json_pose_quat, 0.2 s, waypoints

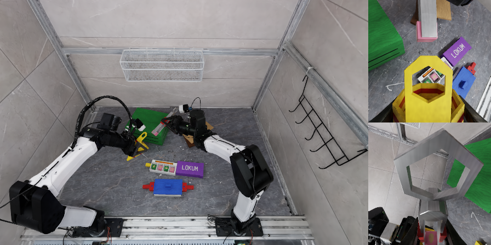R 407 26 242, 44 89 -15, 22 -27 -94, 26. L 298 135 199, 27 -62 -74, -75 -61 24, 67. Camera -138 -54 877, 65 -1 -76, -1 -100 1
{"right": {"position": [0.407, 0.026, 0.242], "rotation": [0.601, -0.758, 0.052, -0.247], "gripper": 0.026}, "left": {"position": [0.298, 0.135, 0.199], "rotation": [0.249, 0.859, -0.361, 0.263], "gripper": 0.067}}

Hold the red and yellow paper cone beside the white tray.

{"right": {"position": [0.399, 0.030, 0.253], "rotation": [0.610, -0.740, 0.054, -0.276], "gripper": 0.020}, "left": {"position": [0.298, 0.134, 0.199], "gripper": 0.060}}
